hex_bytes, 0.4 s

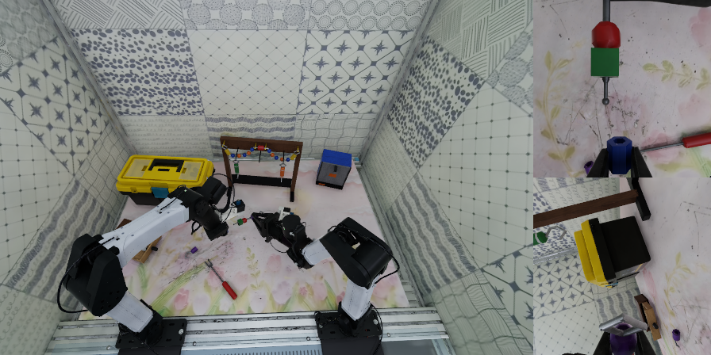R -29 758 436, -76 20 62, 1 96 -29, 16. L -140 738 369, 25 96 11, 52 -4 -85, 17. Camera 876, 1 77 64, 100 -2 0

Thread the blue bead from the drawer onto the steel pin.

800800800800800800FD586A80D8377E57E181FF6B
